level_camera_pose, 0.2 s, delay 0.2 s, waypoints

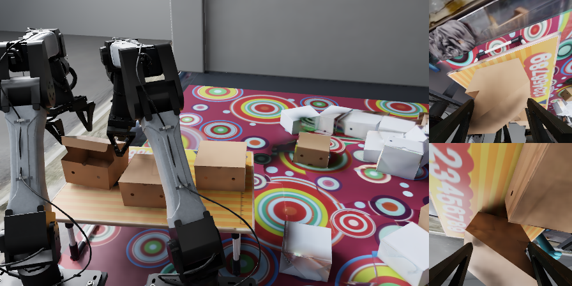R -245 481 820, -18 98 -9, 17 -6 -98, 88. L -369 465 849, 23 96 -15, 50 2 87, 87. Camera 579, 0 50 86, 100 0 0
R439620455482598491517494402088 L408616462523596485550502587087

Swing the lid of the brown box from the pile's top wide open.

R442618455483598493519496402088 L403618463518597486552502586088
